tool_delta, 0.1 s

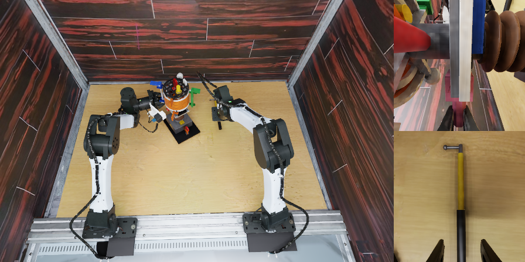R 125 877 598, -6 88 47, 99 1 10, 40. L -119 801 644, 95 1 33, -1 100 0, 13. Camera 936, 1 86 50, 100 -1 0

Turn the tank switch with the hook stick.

R500500500500500500501 L500500499500501500487
